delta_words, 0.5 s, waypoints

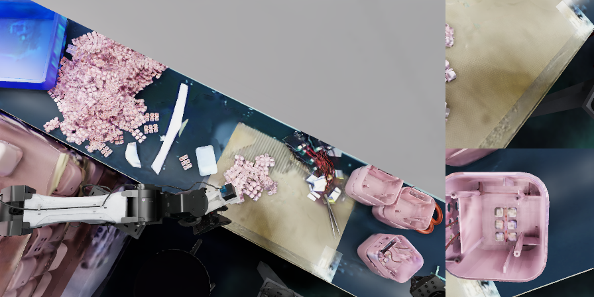R 465 784 -164, 14 97 21, 62 8 -78, 27. L 6 843 -3, 73 67 -13, 21 -40 -89, 36. Camera 1014, 0 98 21, 100 0 0

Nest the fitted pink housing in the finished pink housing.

done
